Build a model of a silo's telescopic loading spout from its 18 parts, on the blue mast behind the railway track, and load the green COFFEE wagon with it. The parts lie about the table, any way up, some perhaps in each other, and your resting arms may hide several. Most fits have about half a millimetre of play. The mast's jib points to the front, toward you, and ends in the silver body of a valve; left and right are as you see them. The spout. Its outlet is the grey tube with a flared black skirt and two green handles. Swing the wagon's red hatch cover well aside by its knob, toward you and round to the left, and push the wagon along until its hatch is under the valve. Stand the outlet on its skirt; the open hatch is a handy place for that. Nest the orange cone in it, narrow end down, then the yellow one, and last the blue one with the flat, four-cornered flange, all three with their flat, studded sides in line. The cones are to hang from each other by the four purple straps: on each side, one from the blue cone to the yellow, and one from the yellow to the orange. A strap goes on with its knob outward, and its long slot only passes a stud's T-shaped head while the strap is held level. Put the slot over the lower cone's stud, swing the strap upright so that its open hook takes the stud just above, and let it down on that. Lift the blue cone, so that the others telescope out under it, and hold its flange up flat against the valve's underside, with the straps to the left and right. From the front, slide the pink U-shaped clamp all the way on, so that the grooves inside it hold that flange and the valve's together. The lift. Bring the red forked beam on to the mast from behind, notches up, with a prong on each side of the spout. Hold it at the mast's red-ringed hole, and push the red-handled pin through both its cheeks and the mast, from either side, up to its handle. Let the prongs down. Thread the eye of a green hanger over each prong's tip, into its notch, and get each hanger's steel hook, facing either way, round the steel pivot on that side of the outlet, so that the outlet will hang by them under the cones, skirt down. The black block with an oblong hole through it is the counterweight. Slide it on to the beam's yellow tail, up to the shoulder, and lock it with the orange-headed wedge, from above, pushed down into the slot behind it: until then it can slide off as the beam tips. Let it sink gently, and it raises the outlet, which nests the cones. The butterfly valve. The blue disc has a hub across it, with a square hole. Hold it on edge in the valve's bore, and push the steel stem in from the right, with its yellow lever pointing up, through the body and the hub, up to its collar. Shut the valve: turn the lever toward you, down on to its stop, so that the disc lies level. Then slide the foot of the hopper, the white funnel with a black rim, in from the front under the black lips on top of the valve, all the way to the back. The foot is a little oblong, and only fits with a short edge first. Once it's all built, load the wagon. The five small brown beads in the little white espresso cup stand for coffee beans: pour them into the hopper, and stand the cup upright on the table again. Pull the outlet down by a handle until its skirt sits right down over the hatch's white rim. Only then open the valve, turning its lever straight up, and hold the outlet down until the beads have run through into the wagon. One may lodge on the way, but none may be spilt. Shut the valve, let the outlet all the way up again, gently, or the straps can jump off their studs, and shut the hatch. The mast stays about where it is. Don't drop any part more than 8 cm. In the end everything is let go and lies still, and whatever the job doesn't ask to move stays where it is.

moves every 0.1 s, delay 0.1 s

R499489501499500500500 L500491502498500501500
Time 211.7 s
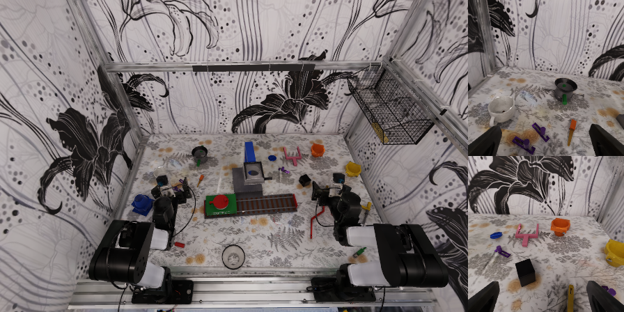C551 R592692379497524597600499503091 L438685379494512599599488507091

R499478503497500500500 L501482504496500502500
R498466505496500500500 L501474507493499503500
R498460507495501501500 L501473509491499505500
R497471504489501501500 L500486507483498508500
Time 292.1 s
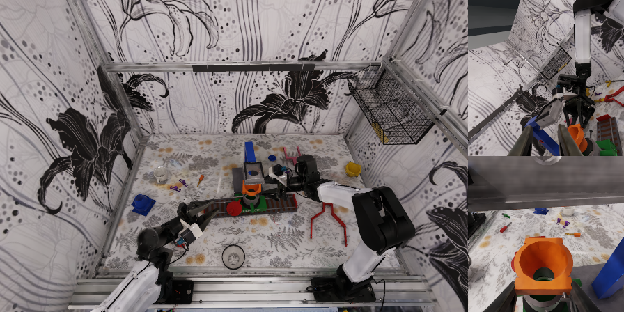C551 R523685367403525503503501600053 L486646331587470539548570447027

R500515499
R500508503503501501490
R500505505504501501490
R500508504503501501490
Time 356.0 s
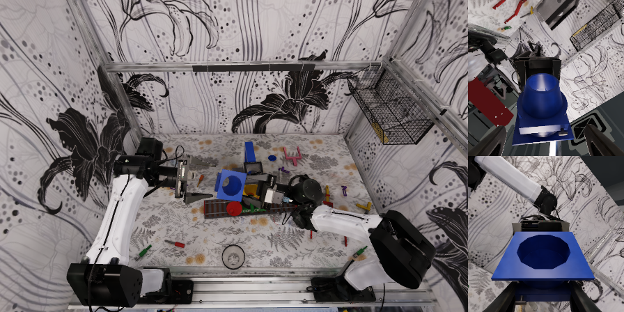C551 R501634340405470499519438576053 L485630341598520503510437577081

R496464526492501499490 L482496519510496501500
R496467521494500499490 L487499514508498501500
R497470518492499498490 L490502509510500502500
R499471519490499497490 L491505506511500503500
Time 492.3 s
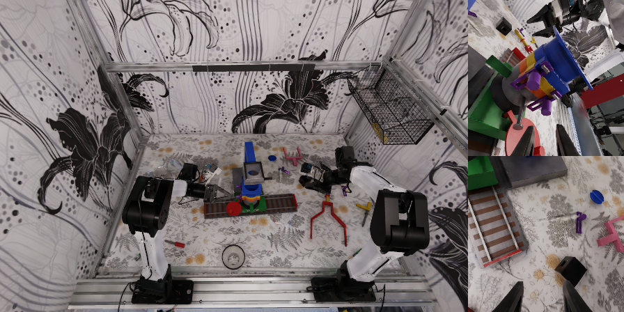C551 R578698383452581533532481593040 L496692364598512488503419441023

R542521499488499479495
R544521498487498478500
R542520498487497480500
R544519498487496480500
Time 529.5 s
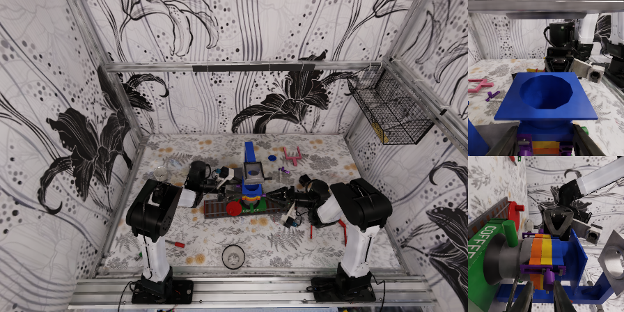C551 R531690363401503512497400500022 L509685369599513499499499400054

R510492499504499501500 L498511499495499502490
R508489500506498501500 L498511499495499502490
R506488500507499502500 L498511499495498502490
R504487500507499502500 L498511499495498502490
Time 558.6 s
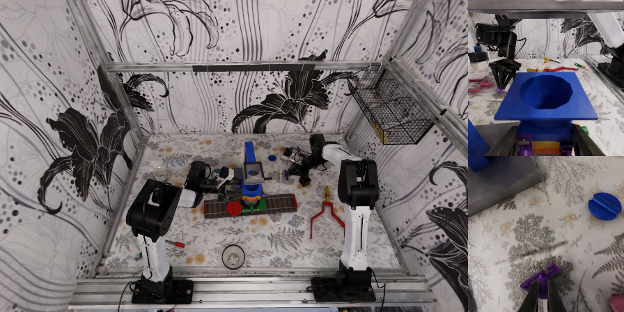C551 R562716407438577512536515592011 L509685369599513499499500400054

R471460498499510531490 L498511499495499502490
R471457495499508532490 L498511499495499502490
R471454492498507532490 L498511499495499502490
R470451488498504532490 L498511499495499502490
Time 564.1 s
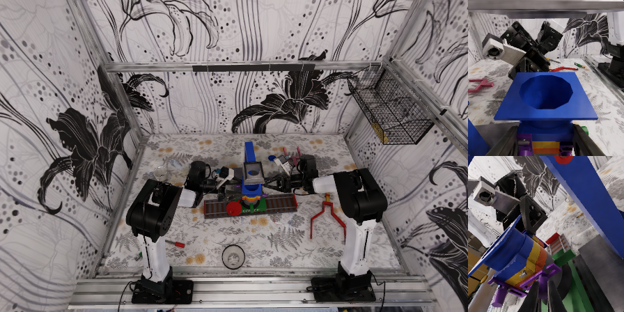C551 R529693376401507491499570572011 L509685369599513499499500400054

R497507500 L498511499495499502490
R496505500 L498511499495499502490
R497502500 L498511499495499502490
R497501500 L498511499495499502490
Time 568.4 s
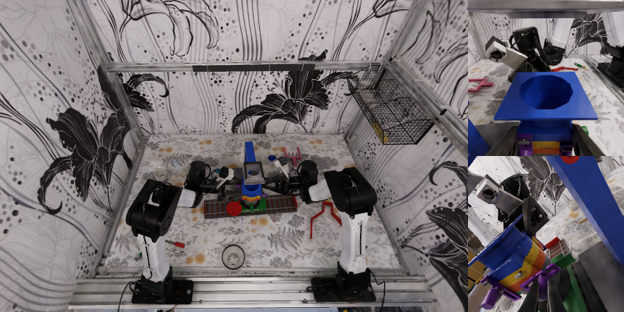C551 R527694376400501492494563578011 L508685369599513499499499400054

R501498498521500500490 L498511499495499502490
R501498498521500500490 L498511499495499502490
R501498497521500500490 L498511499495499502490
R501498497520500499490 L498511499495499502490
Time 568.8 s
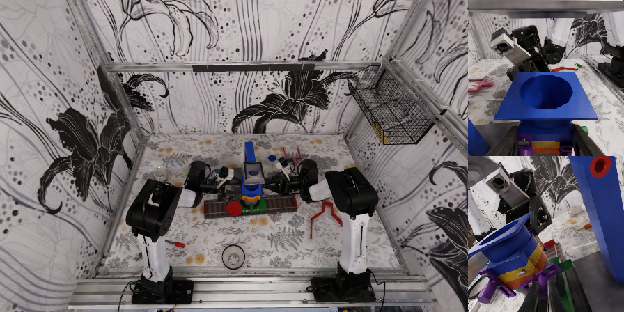C551 R527694377400501492493544589011 L508685369599513499499499400054

R501498497520500499490 L498511499495499502490
R500499497518500499490 L498511499495499502490
R500499498517501499490 L498511499495499502490
R500499498515501498490 L499511499495499502490
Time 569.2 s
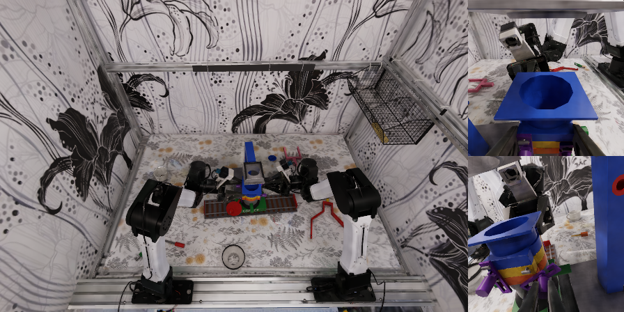C551 R527693376400503492492525596011 L508685369599513499499499400054

R501499498514502498490 L498511499495499502490
R501499498513503497490 L498511499495499502490
R500499498514503497490 L498511499495499502490
R500498498515503496490 L498511499495499502490
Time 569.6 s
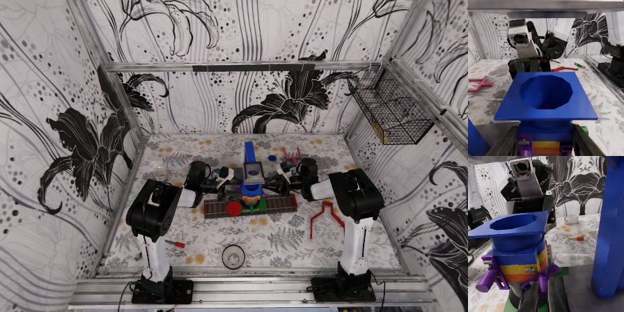C551 R527693376400504492493511599011 L508685369599513499499499400054

R500498498517504496490 L498511499495499502490
R501498498519504496490 L498511499495499502490
R501498498520503497490 L498511499495499502490
R501498499521502498490 L498511499495499502490
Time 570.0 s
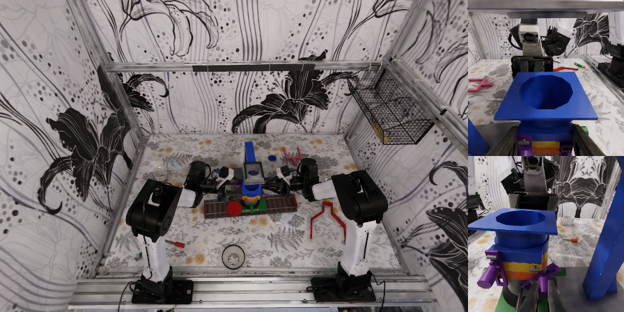C551 R527693375400508495495494600011 L508685369599513499499499400054

R501498499522502499490 L498511499495499502490
R501497500516502499490 L498511499495499502490
R500498500510502499490 L498511499495499502490
R500498501505502499490 L498511499495499502490
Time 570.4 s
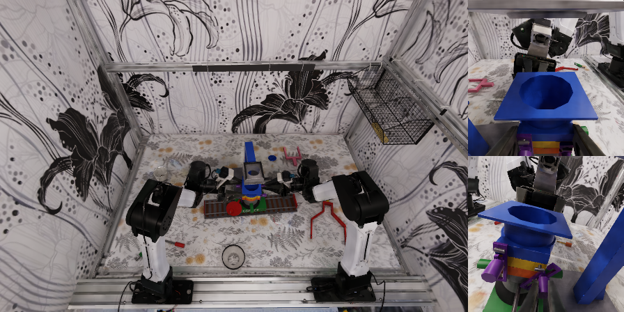C551 R527693375400508497495476597011 L508685369599513499499499400054

R501498501503502499490 L498511499495499502490
R501498501502502499490 L498511499495499502490
R501498501 L498511499495499502490
R500498501 L498511499495499502490
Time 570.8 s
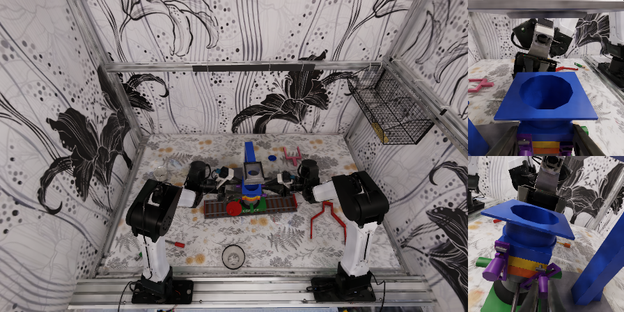C551 R527693375400508497495473596011 L508685369599513499499499400054

R500498501 L498511499495499502490
R500498501 L498511499495499502490
R500498501 L498511499495499502490
R500498501 L498511499495499502490
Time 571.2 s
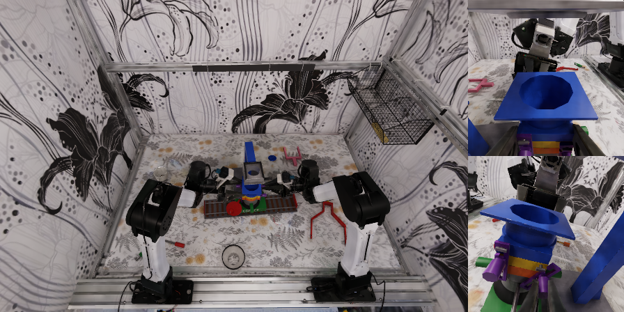C551 R527693375400509498496473596011 L508685369599513499499499400054

R500498501 L499511499495499502490
R500497501 L498511499495499502490
R500498501 L499508499496499502490
R500498501 L499506499497499501490
R500498501 L499503500
R500498501 L499501500499500500490
R499498501 L499499500
R499498501 L500496500501500500490
R500498501 L500496500
R500498501 L499496500501499500490
R500498501 L500496500
R499498500 L500496500501497500490
R500498501 L499499499500497500490
L499502500499497501490
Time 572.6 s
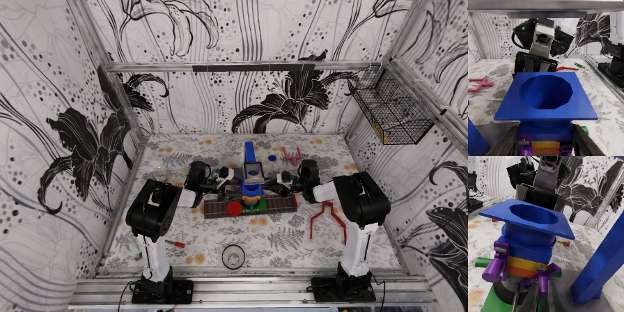C551 R527693375400509499496474596011 L508685369599513500500500400054

L499504500497498501490
L499506499496498501490
L498509499495497502490
L498511499494497502490
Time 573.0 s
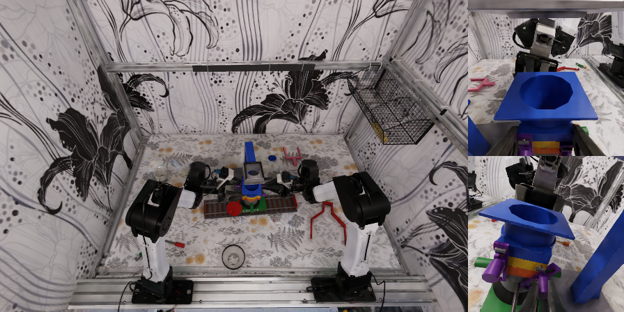C551 R527693375400509499496473596011 L508685369599513501501500400054

L498511499494497502490
L498511499495498503490
L498511499494498503490
L498511499494498503490
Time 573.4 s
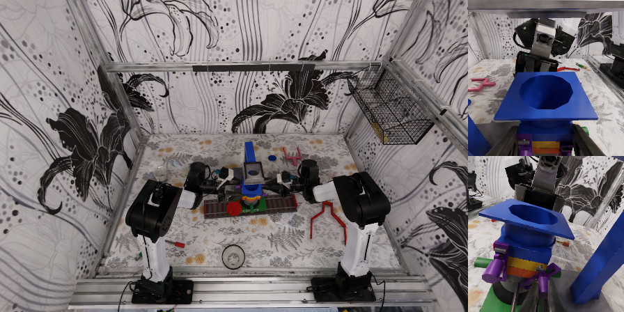C551 R527692375400509499496473596011 L508685369599513501501500400054

L498511499494498503490
L498511499494498503490
L498511499494498502490
L498511499494498503490
L498511499494498502490
L498511499494498502490
L498511499494498502490
L498511499494498503490
L498511499494498503490
R500501499502500499490 L498511499494498502490
R500500499504501499490 L498511499494498502490
R500501498506501499490 L498511499494498502490
R500502498506501499490 L498511500494498502490
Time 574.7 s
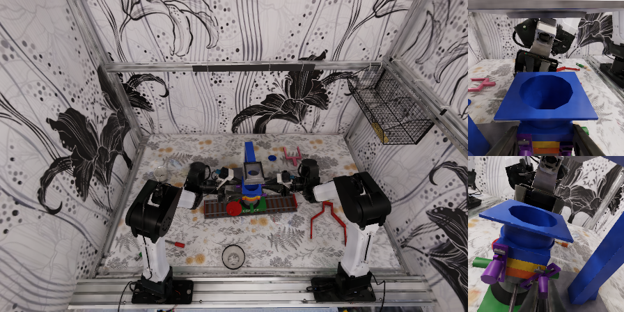C551 R527691375400509499496470595011 L508685369599513501501500400054

R501503497506502499490 L498511499494498502490
R501504497506502498490 L498511499494498502490
R501505496507502498490 L498511499494498502490
R501505496507502498490 L498511499494498503490
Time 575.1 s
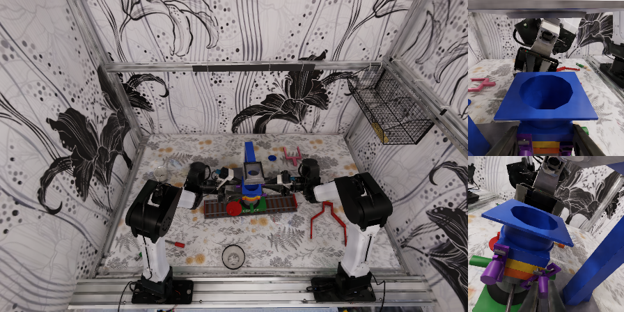C551 R527691375401510501497464593011 L508685369599513501501500400054

R501505496507502498490 L498511500494498503490
R501505496508502498490 L498511500494498503490
R501506496507502498490 L498511500494498503490
R501506496506502499490 L498511500494498503490
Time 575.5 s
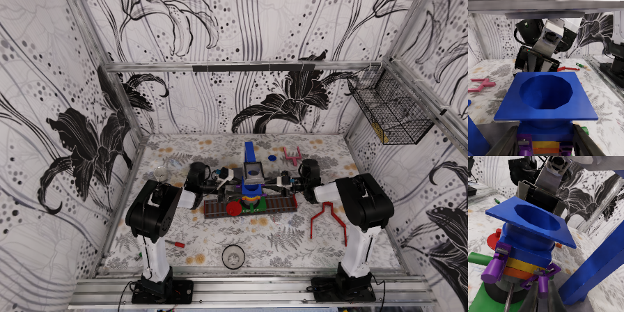C551 R527691375401511502497458591011 L508685369599513501501500400054

R501506497505501499490 L498511500494498503490
R501506497504501499490 L498511500494498502490
R501506497505501499490 L498511500494498502490
R501507497505501499490 L498511500494498502490
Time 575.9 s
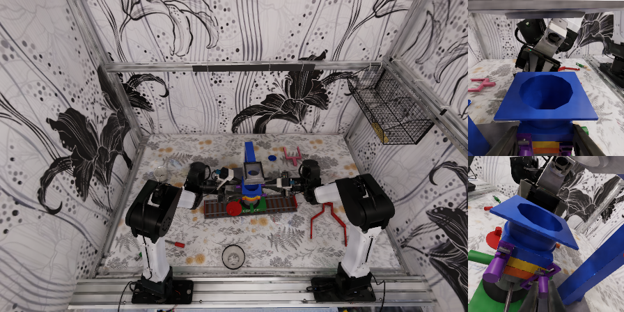C551 R527691375401511503498454589011 L508685369599513501501500400054

R501507497505501499490 L498511500494498502490
R501507497506500499490 L498511500494498502490
R501507497506500499490 L498511500494498502490
R501507497507500499490 L498511500494498502490
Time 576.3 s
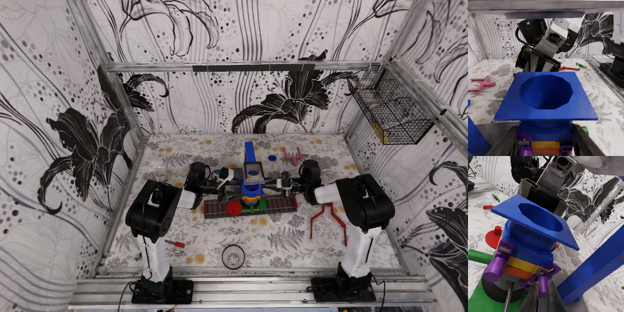C551 R527691375401511504498453588011 L508685369599513501501500400054

R501507497506500499490 L498511500494498502490
R501507497506500499490 L498511500494498502490
R501507497506500499490 L498511500494498503490
R501507497505500499490 L498511500494498502490
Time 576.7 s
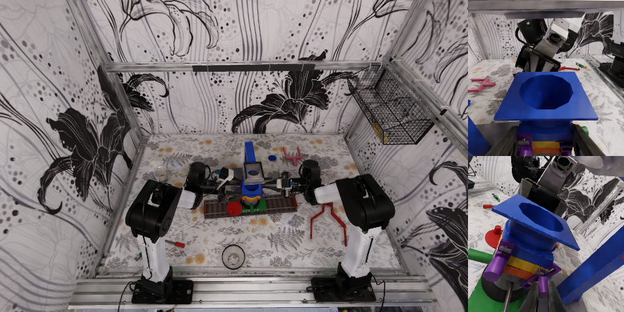C551 R527691375401511504498452587011 L508685369599513501501500400054

R501507497504500499490 L498511500493497502490
R501507497 L498511501493497503490
R500507498 L498511501492497503490
R500507498 L498511501492497503490
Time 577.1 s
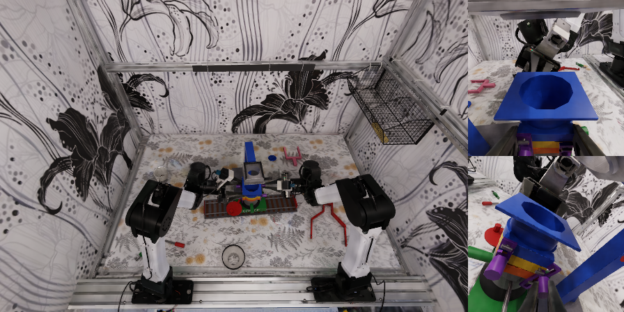C551 R528691375401511505498447585011 L509685368599513501500502400054

R500507498 L498511501492497503490
R500507498 L498511501492497503490
R500507498497500500490 L498511501492497503490
R500507498497500500490 L498511501492497503490
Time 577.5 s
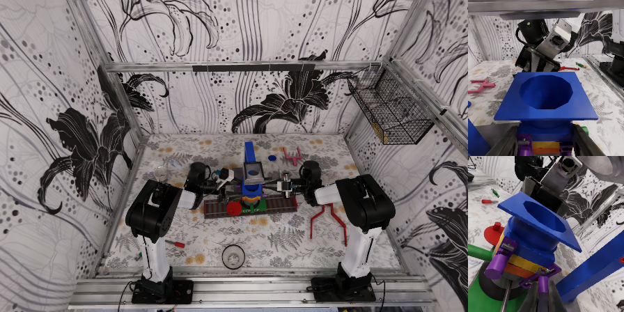C551 R528691375401511505498445584011 L509685368599513501500502400054

R500507498496500500490 L497511501492497503490
R500507498495500500490 L497511501492497503490
R500507498495500500490 L497511501492497503490
R500507498495500500490 L498511501492497503490
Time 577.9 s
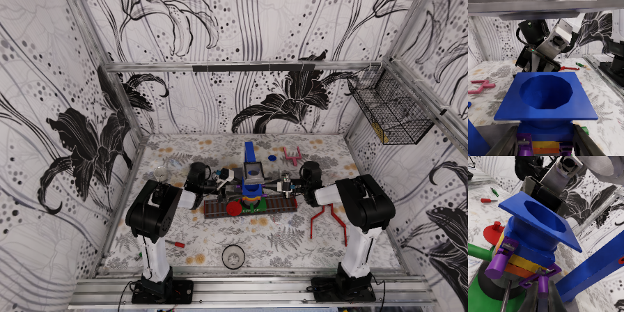C551 R528691375401511506499444583011 L509685368599513501500502400054

R500506498495499500490 L498511501492497503490
R500506498495499499490 L498512501491497503490
R500506498495499499490 L497511501492497503490
R500506498496499499490 L498511501492497503490
R500506499498499499490 L498511501492497503490
R500506498 L498511501492497503490
R500506498500499498490 L497511501492497503490
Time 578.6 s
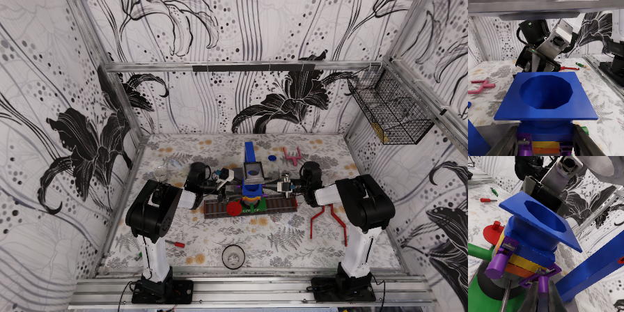C551 R528691375401511506499443582011 L509685368599513501500502400054

R500506498 L497511501492497503490
R500506498501499498490 L498511501492497503490
R500506498500499498490 L498511501492497503490
R500506498500499498490 L498511501492497503490
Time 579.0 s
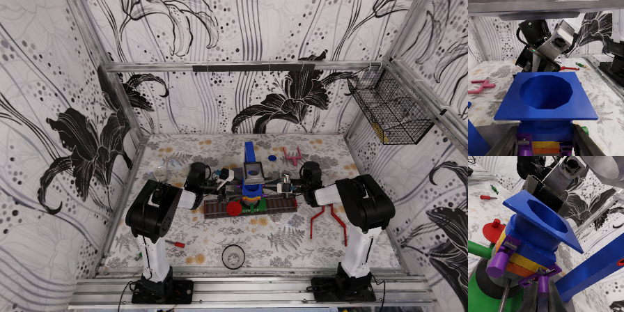C551 R528691375401511506498440580011 L509685368599513501500502400054

R500506498499499497490 L497511501492497503490
R500506498499499497490 L497511501492497503490
R500506497499499497490 L498512501492497503490
R500507497499499497490 L498511501492497503490
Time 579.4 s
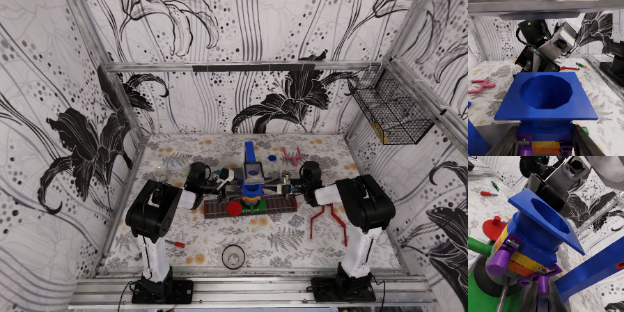C551 R528691375401512506497436577011 L509685368599513501500502400054

R500506497497499498490 L498511501492497503490
R500506497496499498490 L497511501492497503490
R500506497495500498490 L497511501492497503490
R500506497495500498490 L498511501492497503490
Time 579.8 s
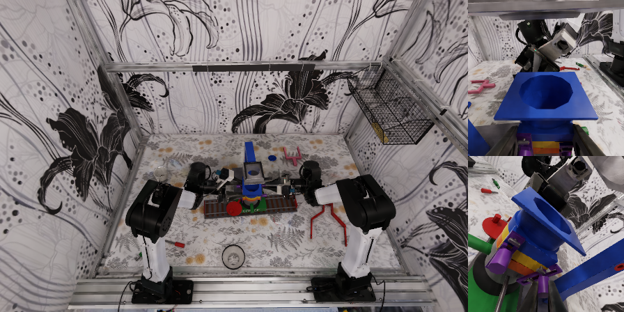C551 R528691375401512506497434575011 L509685368599513501500502400054

R500506497494500498490 L498511501492497503490
R500506497494500498490 L498511501492497503490
R500506497494500498490 L497511501492497503490
R500506497494500498490 L497511501492497503490
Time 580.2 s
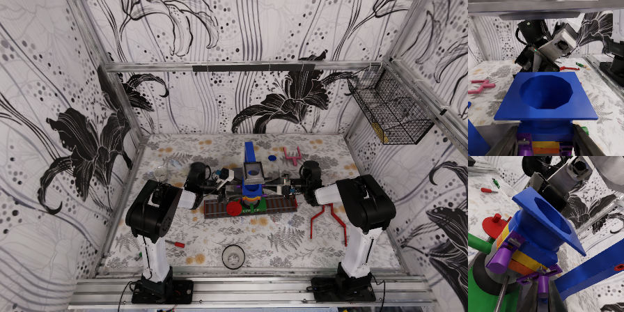C551 R528691375401512506496433574011 L509685368599513501500502400054

R500506497494500498490 L497511501492497503490
R500506497494500498490 L498511501492497503490
R500506497494500498490 L498511501492497503490
R500506497493500498490 L498511501492497503490
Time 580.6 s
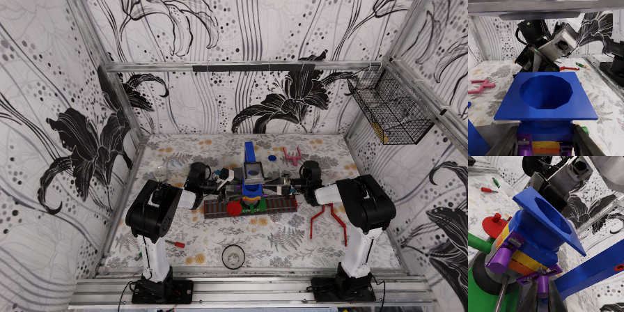C551 R528691375401512506496433574011 L509685368599513501500502400054

R500506497493500499490 L498511501492497503490
R500506497493500499490 L498511501492497503490
R500506497493500499490 L498511501492497503490
R500506497491500498490 L497511501492497503490
R500505497488500497490 L497511501492497503490
R500505498485501497490 L497511501492497503490
R500504498483501497490 L498511501492497503490
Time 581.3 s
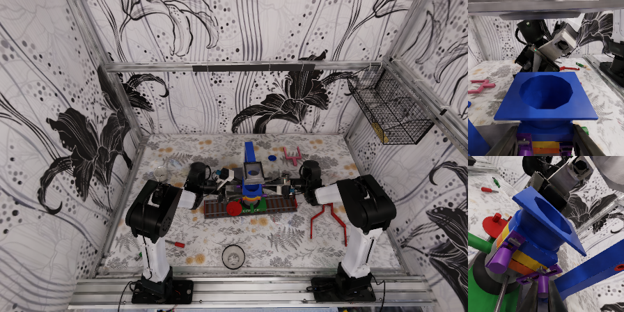C551 R528691375401513506496434575011 L509685368599513501501502400054

R500504498482502497490 L498511501492497503490
R500503498481502496490 L498511500493498502490
R500502498480502496490 L497511501493497502490
R500500499480502497490 L497511501493497502490
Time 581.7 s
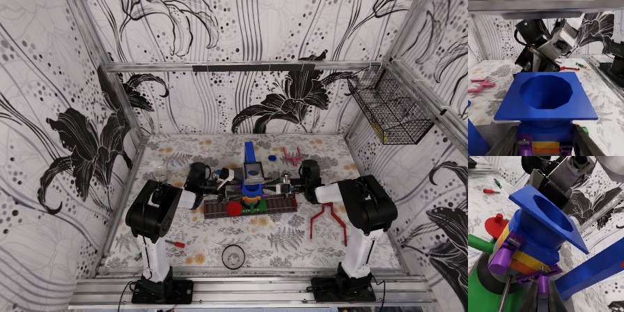C551 R528692375401516505495439579011 L509685368599513501501501400054

R500497500483502498490 L498511500493498502490
R500494501487502499490 L498511500493498502490
R500494500488502499490 L498511500493498502490
R500494500489502500490 L498511500494498502490
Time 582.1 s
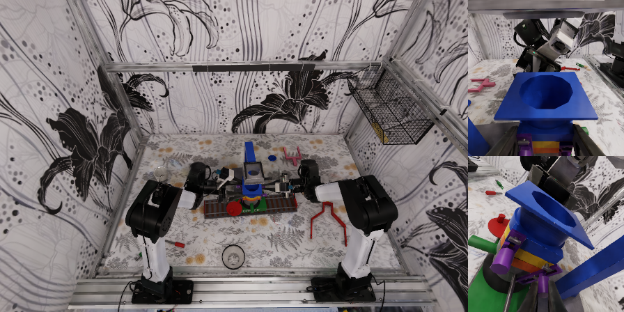C551 R528693375402518505494445583011 L509685369599513501501500400054

R500494500489502500490 L498511500494498502490
R500494500489502500490 L498511499494498502490
R500494500490502500490 L498511500494498502490
R500494501492501500490 L498511499494498502490
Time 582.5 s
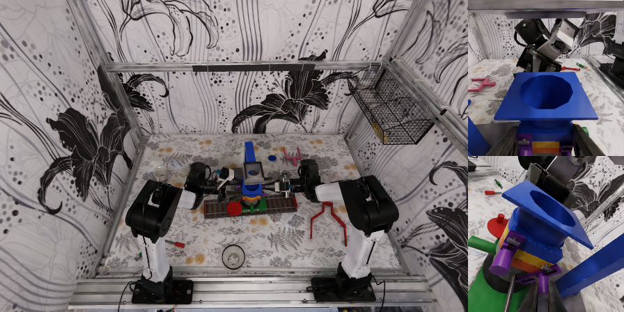C551 R528693375402520506494447585011 L509685369599513502502500400054

R500495500494500501490 L498511499494499502490
R500495500496500502490 L497511499495499502490
R500495500 L497511499495499502490
R500494500503499502490 L498511499495499502490
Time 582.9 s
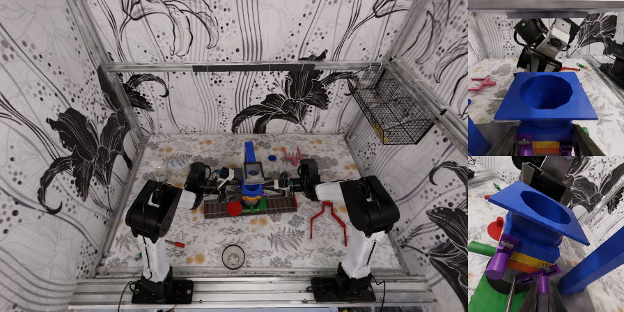C551 R528693375402521506496456590011 L509685369599513502502499400054

R500495499504498501490 L498511498495499502490
R499495499505498501490 L498511499495499502490
R499495499505498501490 L498511499495499502490
R499495499505498501490 L498511499495499502490
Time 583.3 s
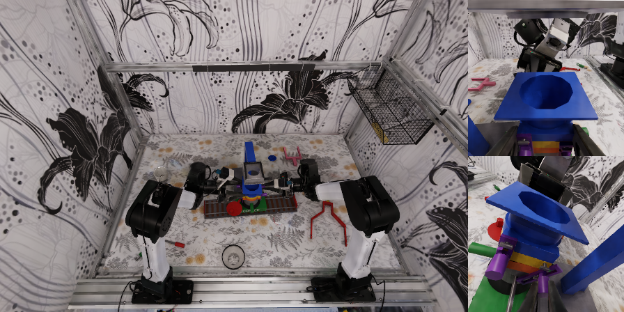C551 R528693375402521506496457590011 L509685369599513502502499400054

R500496499504498501490 L498511499495499502490
R500496499503499501490 L498511499495499502490
R499496499 L498511499495499502490
R499496499 L498511499494499502490
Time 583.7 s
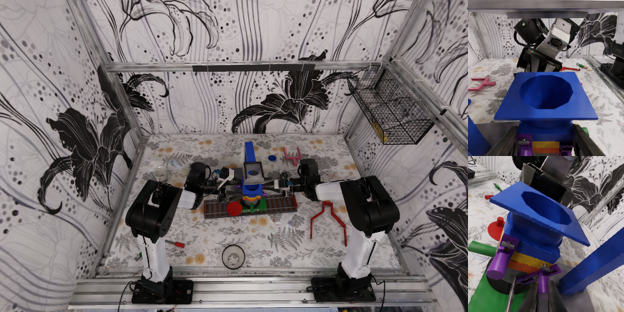C551 R528693375402521506495455589011 L509685369599513502502499400054

R500496499 L498511499495499502490
R500496500 L498511499495499502490
R500497499 L498511499495499502490
R499497499 L498511499495499502490
R500497499 L498511499495499502490
R500498499 L498511499495499502490
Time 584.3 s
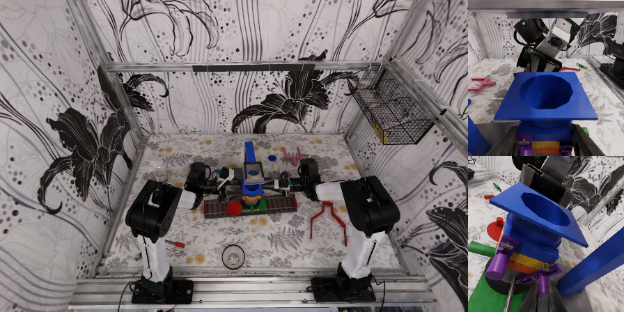C551 R528693375402521506495454588011 L509685369599513502502499400054

L498511499495499502490
L498511499495499502490
L498511499495499502490
L498511499495499502490
L498508499496499502490
L498506499497499501490
L499503499
L499501499498500500490
L499499500500500500490
L499496500501500500490
L499496499
L499496499500498500490
L499499499
L498501499498497500490
